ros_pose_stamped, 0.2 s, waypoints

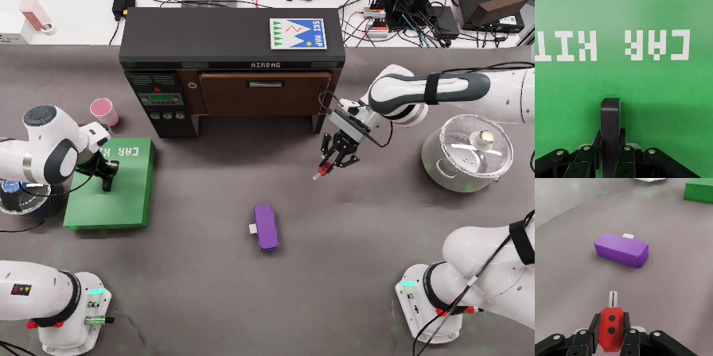R 364 -227 135, -54 53 -66, 77 63 -12, 28. L 362 478 82, 0 0 -100, 2 -100 0, 19. Camera -57 0 1049, 39 -4 -92, -3 -100 3
right_pose: {position: {x: 0.3639, y: -0.2267, z: 0.1350}, orientation: {x: -0.411, y: -0.812, z: -0.126, w: 0.396}}
right_gripper: {position: 0.0276}
left_pose: {position: {x: 0.3624, y: 0.4783, z: 0.0821}, orientation: {x: 1.000, y: 0.008, z: -0.001, w: 0.002}}
left_gripper: {position: 0.0193}

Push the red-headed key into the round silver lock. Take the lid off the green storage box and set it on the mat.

right_pose: {position: {x: 0.3376, y: -0.1816, z: 0.1500}, orientation: {x: -0.512, y: -0.769, z: -0.109, w: 0.366}}
right_gripper: {position: 0.0091}
left_pose: {position: {x: 0.3625, y: 0.4792, z: 0.0870}, orientation: {x: 1.000, y: 0.010, z: -0.002, w: 0.002}}
left_gripper: {position: 0.0005}
